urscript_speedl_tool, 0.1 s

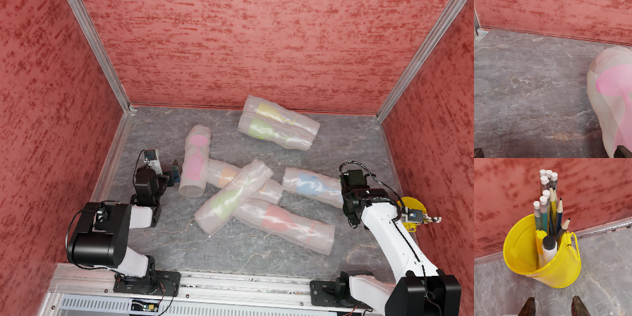R 468 774 285, 84 53 9, -13 36 -92, 28. L -267 847 509, -1 34 94, 100 -8 4, 93. Camera 941, 0 85 53, 100 0 0

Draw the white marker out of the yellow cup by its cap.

speedl(in_tool([0.013, -0.012, 0.070, -0.03, 0.00, 0.01]), a=5) # right
rq_move(181) # right
speedl(in_tool([0.000, 0.000, 0.000, 0.00, 0.00, 0.00]), a=5) # left
rq_move(0) # left
